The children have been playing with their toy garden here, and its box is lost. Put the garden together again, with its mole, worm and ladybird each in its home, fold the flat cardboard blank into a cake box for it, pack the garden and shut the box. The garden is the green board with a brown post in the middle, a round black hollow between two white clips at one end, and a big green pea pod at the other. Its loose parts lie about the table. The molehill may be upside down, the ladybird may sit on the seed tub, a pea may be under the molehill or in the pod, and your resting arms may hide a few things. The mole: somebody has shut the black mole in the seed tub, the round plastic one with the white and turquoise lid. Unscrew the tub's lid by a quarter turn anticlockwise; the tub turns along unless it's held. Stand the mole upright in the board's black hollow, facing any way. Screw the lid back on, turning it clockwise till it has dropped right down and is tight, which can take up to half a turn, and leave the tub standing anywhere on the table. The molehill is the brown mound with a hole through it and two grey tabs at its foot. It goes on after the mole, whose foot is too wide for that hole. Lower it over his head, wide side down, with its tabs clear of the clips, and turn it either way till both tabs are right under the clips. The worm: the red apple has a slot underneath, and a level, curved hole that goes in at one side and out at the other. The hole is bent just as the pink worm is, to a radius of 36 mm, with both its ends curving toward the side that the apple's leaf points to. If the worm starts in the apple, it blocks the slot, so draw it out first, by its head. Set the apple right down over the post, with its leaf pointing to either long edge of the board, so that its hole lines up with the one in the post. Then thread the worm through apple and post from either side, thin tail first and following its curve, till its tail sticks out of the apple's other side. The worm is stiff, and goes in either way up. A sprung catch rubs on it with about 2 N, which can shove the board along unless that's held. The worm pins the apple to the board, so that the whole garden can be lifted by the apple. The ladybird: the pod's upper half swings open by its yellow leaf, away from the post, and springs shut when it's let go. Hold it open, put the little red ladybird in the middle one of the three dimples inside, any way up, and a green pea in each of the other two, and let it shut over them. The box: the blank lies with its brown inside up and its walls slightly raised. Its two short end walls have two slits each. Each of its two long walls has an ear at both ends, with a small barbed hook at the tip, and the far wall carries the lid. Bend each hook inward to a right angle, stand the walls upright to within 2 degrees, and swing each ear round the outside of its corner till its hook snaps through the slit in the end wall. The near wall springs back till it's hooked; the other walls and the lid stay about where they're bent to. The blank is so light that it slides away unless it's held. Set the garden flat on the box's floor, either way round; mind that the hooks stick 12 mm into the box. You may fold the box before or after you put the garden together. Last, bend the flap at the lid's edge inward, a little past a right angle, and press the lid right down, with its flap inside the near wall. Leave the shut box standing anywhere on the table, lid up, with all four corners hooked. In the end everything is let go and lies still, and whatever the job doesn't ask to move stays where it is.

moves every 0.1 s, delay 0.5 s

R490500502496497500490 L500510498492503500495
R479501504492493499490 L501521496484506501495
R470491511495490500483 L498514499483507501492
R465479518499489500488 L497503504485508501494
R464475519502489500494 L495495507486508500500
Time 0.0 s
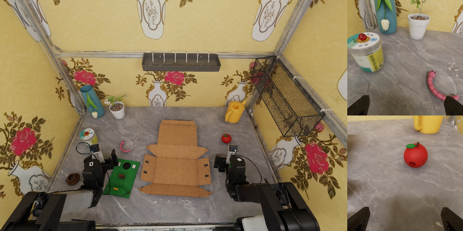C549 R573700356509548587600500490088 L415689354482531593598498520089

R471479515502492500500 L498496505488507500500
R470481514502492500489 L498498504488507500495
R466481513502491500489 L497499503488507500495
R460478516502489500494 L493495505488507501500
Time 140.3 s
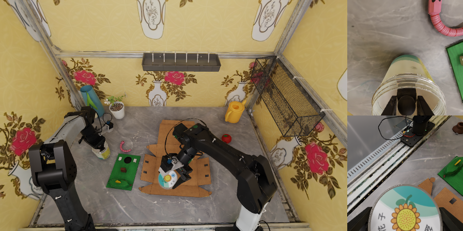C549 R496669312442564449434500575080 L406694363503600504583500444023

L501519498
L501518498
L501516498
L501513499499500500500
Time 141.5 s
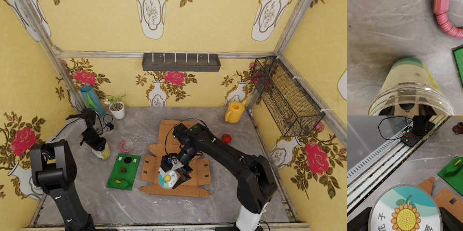C549 R496669312442564449434500575080 L406698363502600506583502444036

L501504499
L501501499
L501499498
L501498499
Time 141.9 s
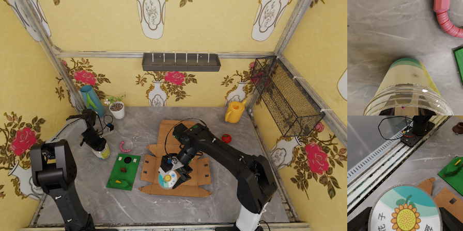C549 R496669312442564449434500575080 L406699363502600505583502444026

L501497501
L501497501500500500495
L501497502500500500495
L501497502500500500492
L501497502500500500492
L501497502500500500492
L501497502500500500495
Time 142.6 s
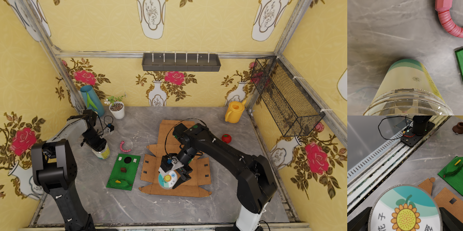C549 R496669312442564449434500575080 L406700363502600505583501444024

L501497502500500500495
L501497501500500500506
L500497501
L500497501
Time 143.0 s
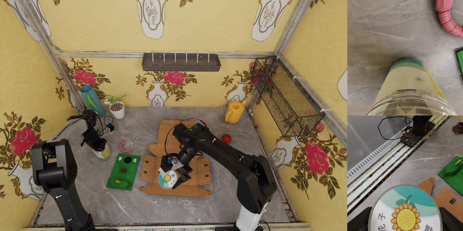C549 R496669312442564449434500575080 L406700363502600505583501444020

L500498501
L500494498
L500490495498499499500
L501482494
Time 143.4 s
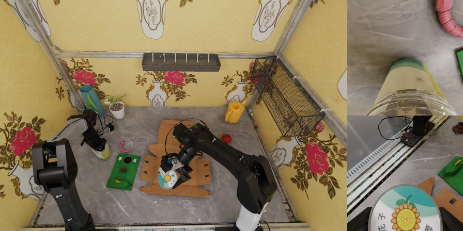C549 R496669312442564449434500575080 L406699363502600504583501444020

L501475495
L502466491498500499500
L502459487496500499500
L502447487497500499500
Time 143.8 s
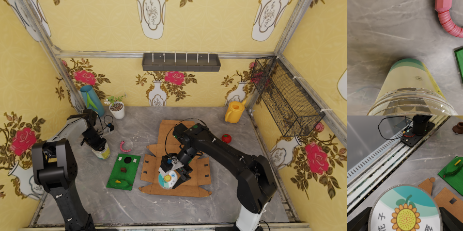C549 R496669312442564449434500575080 L406699363502600503583500444020

L502442486497500499500
L501451493500500500500
L500462499503500500500
L500481498
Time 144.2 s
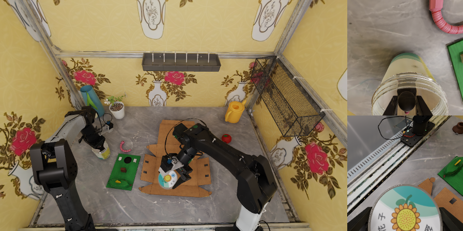C549 R496669312442564449434500575080 L406691363502600501583499444020

L500492496
L514493491498498499500
L527489487498496500500
L524488488499495500500
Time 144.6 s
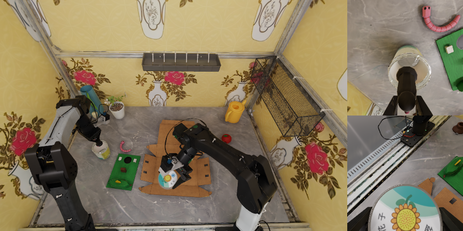C549 R496669312442564449434500575080 L405675364502600505583501444020

L532492490502497500500
L534495490504497500500
L540499491506498500500
L532498496507498500500
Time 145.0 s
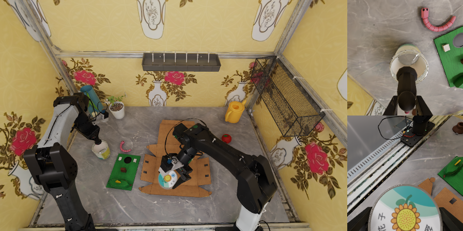C549 R496669312442564449434500575080 L407673363502600503584500445020

L529506498507498500500
L526513497506497500500
L529520494505498500500
L525515496505498500500
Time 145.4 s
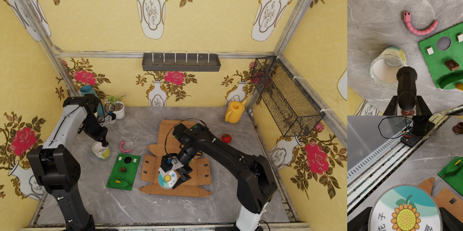C549 R496669312442564449434500575080 L419674359502600501584498445020

L521515499506498500500
L516514501507498500500
L513515500506498500500
L513512500506499501500
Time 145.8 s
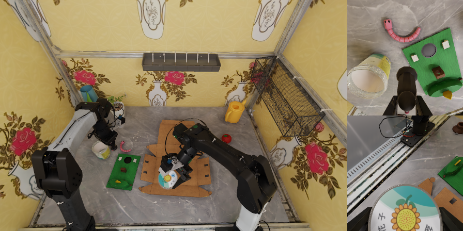C549 R496669312442564449434500575080 L429680356503600501583498445020

L511508502506499501500
L508506502506498500500
L506504502505498500500
L504502501505498500500
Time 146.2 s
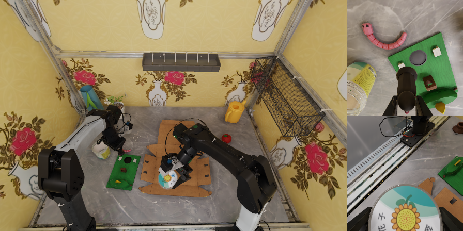C549 R496669312442564449434500575080 L435687354503600500583498445020

L504501499504499501500
L503502497503500501500
L503502496
L502501496
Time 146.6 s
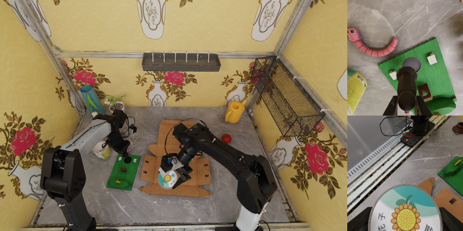C549 R496669312442564449434500575080 L439692354503600502583499445020

L501499497
L500496499503500501500
L500494500503500501500
L500494500503500501500
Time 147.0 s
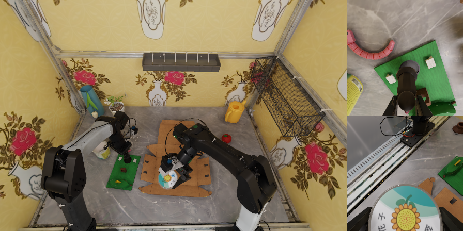C549 R496669312442564449434500575080 L440694354503600502583499445020

L500494500503500501500
L500494500503500500500
L499496500
hold
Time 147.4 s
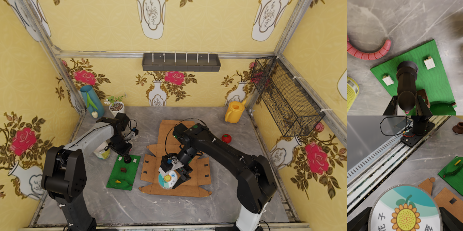C549 R496669312442564449434500575080 L440695353503600501583499445020

hold
L499502500
hold
hold
L500504500500499501500
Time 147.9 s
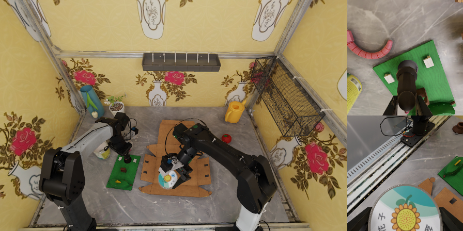C549 R496669312442564449434500575080 L441693353503600504583500444020

L500507500
L501510499
L502510498
L502507499
L502507500
L502506502
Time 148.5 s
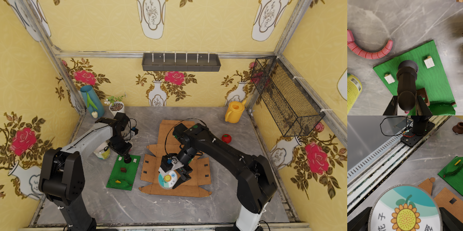C549 R496669312442564449434500575080 L440694353502600504583501445020

L501507501
L501507500
L501507499
L501505499499501501500
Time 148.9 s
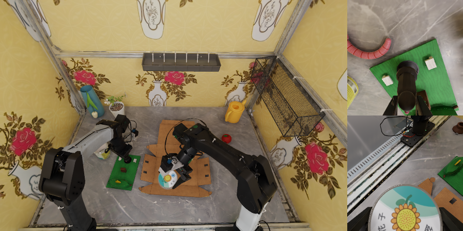C549 R496669312442564449434500575080 L440696352502600504584501445020

L501503500
L501502500
L502502500
L502502500
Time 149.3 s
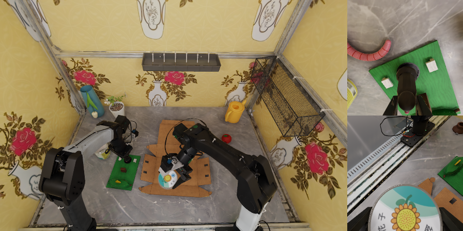C549 R496669312442564449434500575080 L440698352502600504584501445020

L501502500
L501502500
L500502500
L500502500
